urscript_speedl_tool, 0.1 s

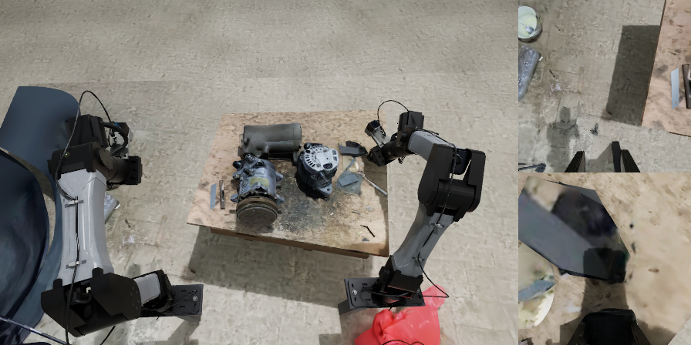R 407 864 584, -19 90 39, 87 -3 49, 31. L -329 652 389, -1 89 45, 100 0 3, 26. Camera 901, 0 86 51, 100 0 0

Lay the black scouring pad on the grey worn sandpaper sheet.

speedl(in_tool([-0.017, -0.134, -0.040, -0.08, 0.03, 0.25]), a=5) # right
rq_move(181) # right
speedl(in_tool([0.000, 0.000, 0.000, 0.00, 0.00, 0.00]), a=5) # left
rq_move(183) # left
